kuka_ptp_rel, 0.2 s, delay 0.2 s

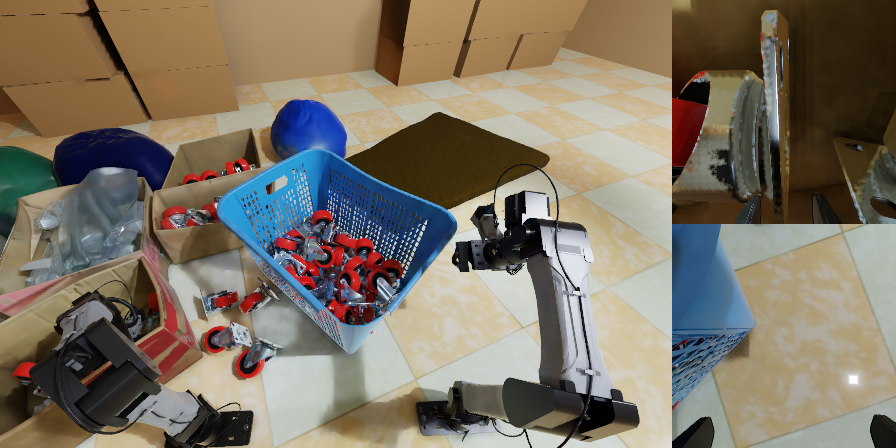R joints -13 78 98 -83 -7 -11, 279 -350 297, 46 2 -89, 1 -100 -2, 92. L joints 50 91 59 -59 -14 41, 136 537 63, -19 15 -97, 15 -97 -18, 31. Camera -90 13 833, 68 -4 -73, -4 -100 1

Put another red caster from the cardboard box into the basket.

R: GRIP(92.2)
L: PTP_REL {A1 -0.04, A2 0.20, A3 0.46, A4 -0.27, A5 0.00, A6 -0.04}
L: GRIP(0.0)
